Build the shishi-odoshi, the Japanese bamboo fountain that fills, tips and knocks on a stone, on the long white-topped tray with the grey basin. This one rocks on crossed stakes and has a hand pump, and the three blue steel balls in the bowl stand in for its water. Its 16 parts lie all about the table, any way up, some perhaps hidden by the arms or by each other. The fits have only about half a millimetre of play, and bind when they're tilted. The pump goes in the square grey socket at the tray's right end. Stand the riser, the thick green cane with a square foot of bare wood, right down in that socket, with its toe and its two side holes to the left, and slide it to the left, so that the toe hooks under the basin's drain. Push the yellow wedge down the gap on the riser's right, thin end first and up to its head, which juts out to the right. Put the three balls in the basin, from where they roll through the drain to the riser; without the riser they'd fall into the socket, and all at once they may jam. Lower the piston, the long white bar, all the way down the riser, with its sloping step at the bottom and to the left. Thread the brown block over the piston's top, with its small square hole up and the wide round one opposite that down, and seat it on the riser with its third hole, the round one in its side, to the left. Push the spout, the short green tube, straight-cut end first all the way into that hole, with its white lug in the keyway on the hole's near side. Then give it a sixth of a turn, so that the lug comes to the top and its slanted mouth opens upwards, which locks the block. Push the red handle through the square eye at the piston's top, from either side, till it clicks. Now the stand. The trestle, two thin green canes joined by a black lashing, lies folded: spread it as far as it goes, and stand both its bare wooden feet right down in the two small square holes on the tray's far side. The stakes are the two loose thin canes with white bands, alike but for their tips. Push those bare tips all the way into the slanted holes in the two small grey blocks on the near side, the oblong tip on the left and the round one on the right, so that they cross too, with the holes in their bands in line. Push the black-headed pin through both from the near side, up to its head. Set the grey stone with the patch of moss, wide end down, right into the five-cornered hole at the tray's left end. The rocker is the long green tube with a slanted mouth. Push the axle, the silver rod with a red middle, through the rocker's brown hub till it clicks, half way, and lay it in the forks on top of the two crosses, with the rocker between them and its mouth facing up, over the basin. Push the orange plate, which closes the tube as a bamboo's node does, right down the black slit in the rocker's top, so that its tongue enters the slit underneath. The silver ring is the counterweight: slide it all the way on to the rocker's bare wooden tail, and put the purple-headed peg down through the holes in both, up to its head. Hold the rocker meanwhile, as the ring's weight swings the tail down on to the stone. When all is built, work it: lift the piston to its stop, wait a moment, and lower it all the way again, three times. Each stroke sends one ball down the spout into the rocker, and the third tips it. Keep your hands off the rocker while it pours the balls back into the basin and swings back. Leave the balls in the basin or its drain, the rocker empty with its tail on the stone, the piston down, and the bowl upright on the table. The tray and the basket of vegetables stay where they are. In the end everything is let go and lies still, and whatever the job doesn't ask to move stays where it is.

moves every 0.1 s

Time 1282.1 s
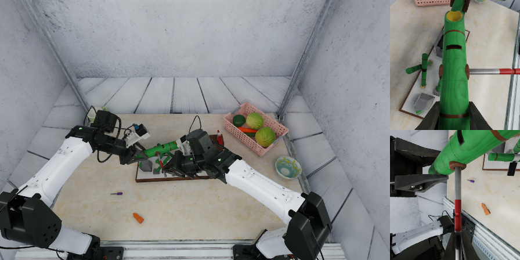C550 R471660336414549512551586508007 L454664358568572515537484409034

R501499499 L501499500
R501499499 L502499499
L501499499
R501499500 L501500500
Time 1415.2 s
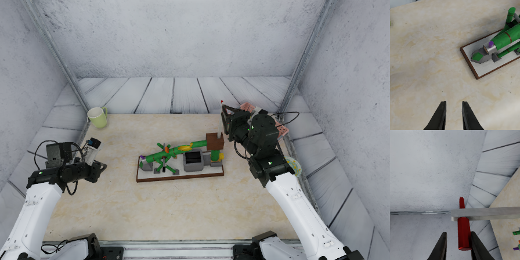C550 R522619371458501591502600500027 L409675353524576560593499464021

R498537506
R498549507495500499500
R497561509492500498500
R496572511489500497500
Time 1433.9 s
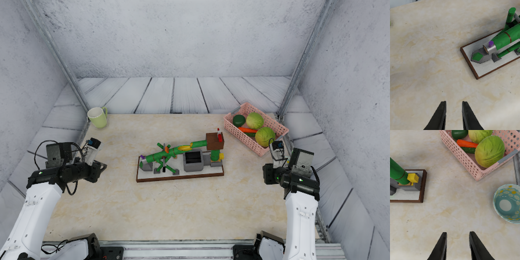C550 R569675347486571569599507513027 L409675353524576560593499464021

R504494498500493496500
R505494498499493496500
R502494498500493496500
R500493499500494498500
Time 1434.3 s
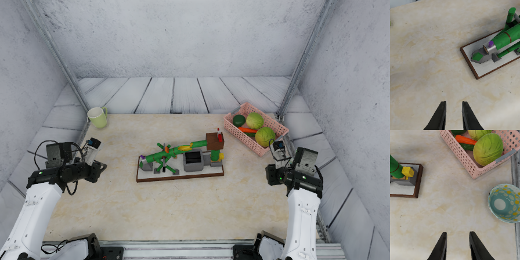C550 R572675346487574566599502517027 L409675353524576560593499464021

R497492499501495499500
R496492500502497501500
R496492500502497501500
R496492501502498501500
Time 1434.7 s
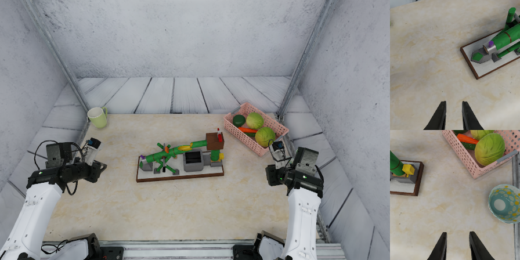C550 R572675346486574566598501520027 L409675353524576560593499464021

R497492501
R498494501
R499497500
hold
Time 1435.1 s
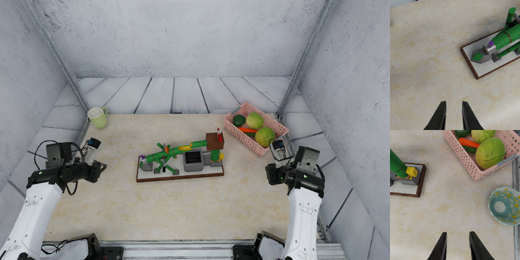C550 R571674346485573566598502521027 L409675353524576560593499464021

hold
hold
hold
hold
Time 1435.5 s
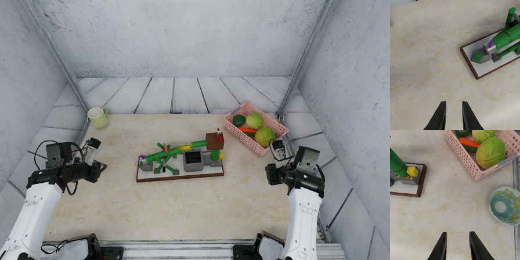C550 R571674346484573566598502521027 L409675353524576560593499464021

hold
hold
hold
hold
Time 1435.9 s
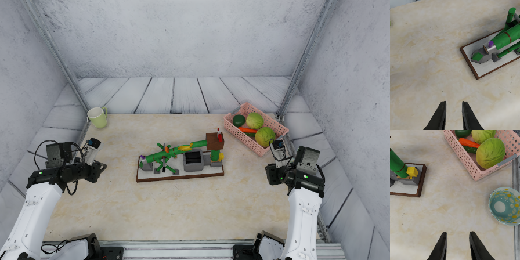C550 R571673346484573567598502521027 L409675353524576560593499464021

hold
hold
hold
hold
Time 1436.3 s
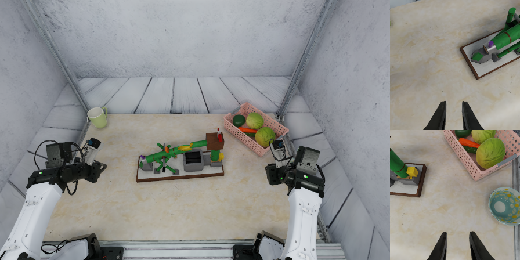C550 R571673346484573567598502521027 L409675353524576560593499464021

done
